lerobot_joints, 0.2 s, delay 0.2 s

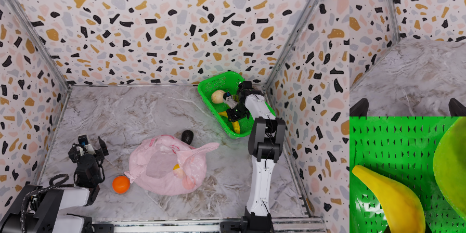R joints -5 141 117 -56 -7 -30, 515 -331 18, 19 10 -98, 44 -90 -1, 26. L joints -10 82 8 62 -31 0, 332 335 122, 91 37 -18, 36 -93 -9, 94. Camera -82 -14 924, 56 -2 -83, -2 -100 1
{"right_j1.pos": -5.4, "right_j2.pos": 140.6, "right_j3.pos": 116.8, "right_j4.pos": -56.2, "right_j5.pos": -6.7, "right_j6.pos": -30.3, "right_grip.pos": 28, "left_j1.pos": -10.4, "left_j2.pos": 81.6, "left_j3.pos": 7.7, "left_j4.pos": 61.6, "left_j5.pos": -31.4, "left_j6.pos": 0.4, "left_grip.pos": 100}

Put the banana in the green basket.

{"right_j1.pos": -5.4, "right_j2.pos": 139.7, "right_j3.pos": 116.1, "right_j4.pos": -54.0, "right_j5.pos": -7.5, "right_j6.pos": -30.0, "right_grip.pos": 48, "left_j1.pos": -10.4, "left_j2.pos": 81.6, "left_j3.pos": 7.7, "left_j4.pos": 61.6, "left_j5.pos": -31.4, "left_j6.pos": 0.4, "left_grip.pos": 100}
